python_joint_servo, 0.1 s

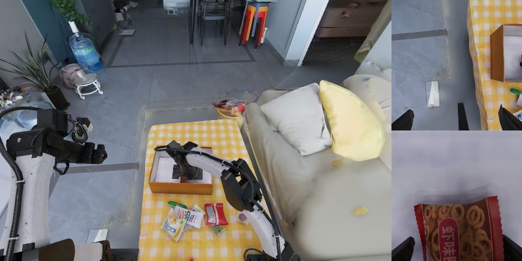R joints 45 135 113 -64 7 47, 348 19 39, 14 -1 -99, -4 -100 1, 91. L joints 12 78 100 -84 7 11, 278 348 317, 48 -2 -87, -2 -100 1, 92. Camera -104 -21 859, 68 0 -73, 0 -100 0
right.servo_j([0.794, 2.352, 1.974, -1.110, 0.122, 0.828])
right.gripper.move(0.091)
left.servo_j([0.207, 1.354, 1.737, -1.471, 0.128, 0.200])
left.gripper.move(0.092)

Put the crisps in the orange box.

right.servo_j([0.793, 2.340, 2.001, -1.130, 0.118, 0.827])
